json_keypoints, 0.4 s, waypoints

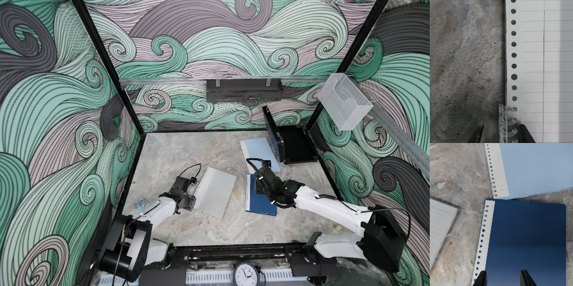R 284 -133 127, 62 3 -79, -4 -100 -7, 27. L 250 223 21, 39 -17 -91, -41 -91 0, 28. Camera -103 95 889, 64 -1 -76, -2 -100 -1
{"right": {"points": [209.6, -137.2, 221.1, 284.6, -109.8, 128.4, 282.6, -156.8, 124.9]}, "left": {"points": [203.8, 242.8, 130.2, 240.2, 200.5, 21.2, 260.0, 244.6, 21.4]}}

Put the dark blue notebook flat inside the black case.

{"right": {"points": [200.9, -97.6, 213.8, 262.9, -78.4, 110.1, 255.5, -125.7, 107.9]}, "left": {"points": [203.6, 242.8, 130.4, 240.1, 200.7, 21.4, 259.7, 244.5, 21.7]}}
